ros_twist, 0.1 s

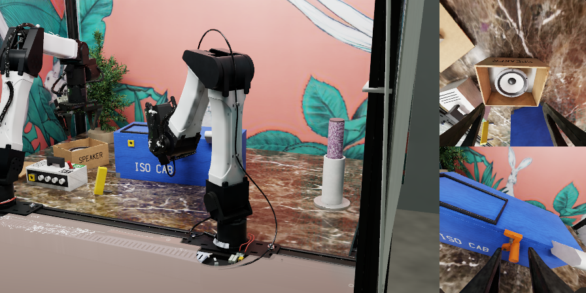R 298 -60 123, 96 13 -25, 21 -92 34, 41. L 376 326 116, 0 -1 -100, 94 -35 1, 91. Camera -973 -642 518, 90 34 -27, 35 -94 0

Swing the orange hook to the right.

right_twist: {linear: {x: 0.000, y: 0.000, z: 0.000}, angular: {x: 0.00, y: 0.00, z: 0.00}}
right_gripper: {position: 0.035}
left_twist: {linear: {x: 0.000, y: 0.000, z: 0.000}, angular: {x: 0.00, y: 0.00, z: 0.00}}
left_gripper: {position: 0.093}
